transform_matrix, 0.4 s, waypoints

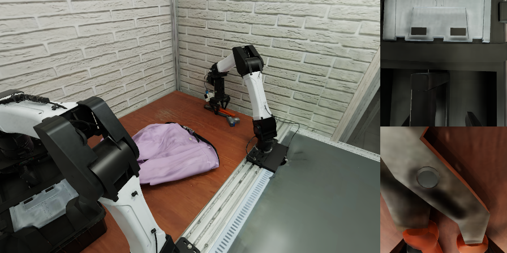R 332 -486 14, -15 2 -99, -16 -99 0, 67. L 438 391 210, 49 1 -87, -6 -100 -5, 47. Camera -159 406 606, 51 -63 -58, -78 -63 0
right matrix: 0.976 -0.160 -0.145 0.332 -0.158 -0.987 0.023 -0.486 -0.147 0.001 -0.989 0.014; gripper: 0.067
left matrix: 0.868 -0.060 0.494 0.438 -0.075 -0.997 0.010 0.391 0.492 -0.045 -0.870 0.210; gripper: 0.047

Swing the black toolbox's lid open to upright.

right matrix: 0.976 -0.160 -0.147 0.332 -0.158 -0.987 0.022 -0.485 -0.149 0.002 -0.989 0.014; gripper: 0.027
left matrix: 0.907 -0.085 0.412 0.428 0.132 -0.872 -0.472 0.344 0.400 0.482 -0.780 0.209; gripper: 0.048
